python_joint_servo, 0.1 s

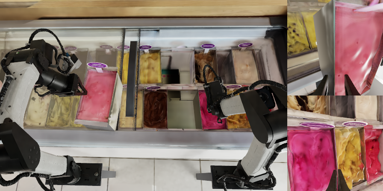R joints 17 112 36 4 28 10, 314 -296 -37, 40 -37 -84, -4 -92 39, 3. L joints 7 93 76 -76 26 13, 278 271 177, 0 -43 -90, -9 -90 43, 27. Camera 1 3 891, 35 5 -94, 2 -100 -5
right.servo_j([0.296, 1.958, 0.625, 0.076, 0.494, 0.179])
right.gripper.move(0.003)
left.servo_j([0.122, 1.621, 1.319, -1.328, 0.445, 0.222])
left.gripper.move(0.027)

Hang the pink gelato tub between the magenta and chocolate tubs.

right.servo_j([0.423, 1.700, 0.753, -0.389, 0.289, 0.369])
right.gripper.move(0.011)
left.gripper.move(0.028)
